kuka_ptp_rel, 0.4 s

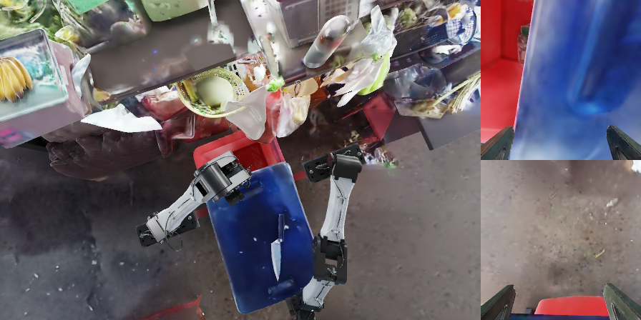R joints 150 190 143 -23 -11 -27, -511 -47 -380, -39 1 -92, 3 100 0, 92. L joints -74 148 43 15 6 0, 50 75 -325, -9 -3 -100, -96 -27 10, 92. Camera 4 -1 867, 13 -1 -99, -35 -94 -4

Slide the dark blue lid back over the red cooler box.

R: PTP_REL {A1 -0.41, A2 2.12, A3 1.16, A4 -2.01, A5 1.23, A6 0.18}
R: GRIP(92.2)
L: GRIP(92.2)
